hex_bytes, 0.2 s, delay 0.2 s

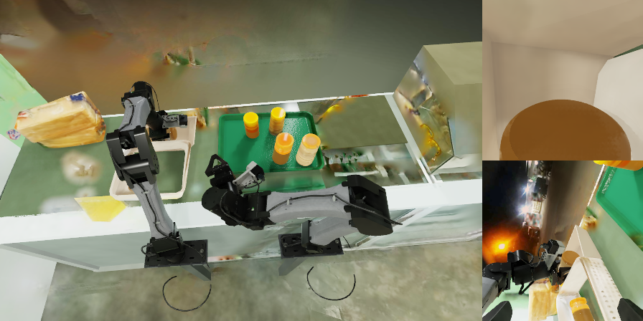R -75 678 374, -25 24 94, 28 94 -16, 89. L -315 816 607, 13 97 21, 15 19 -97, 59. Camera 897, -2 86 50, 100 2 0

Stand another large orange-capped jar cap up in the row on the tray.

8008008008008008000798B084076177A825638799
